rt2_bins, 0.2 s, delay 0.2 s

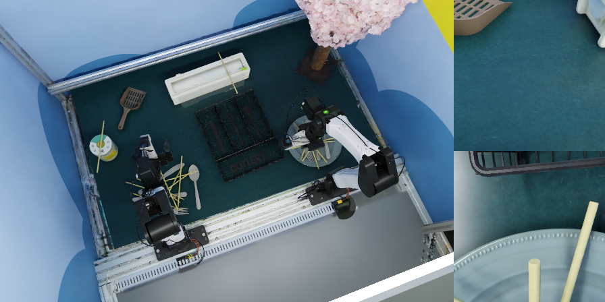R 188 -248 74, 0 20 -98, 100 -2 0, 17. L 380 291 73, 90 -20 -39, -18 -98 9, 93. Camera -124 168 1364, 28 -10 -95, -33 -94 0

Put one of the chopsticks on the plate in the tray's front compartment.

0 128 129 121 128 128 128 208 128 128 128 128 128 128 0
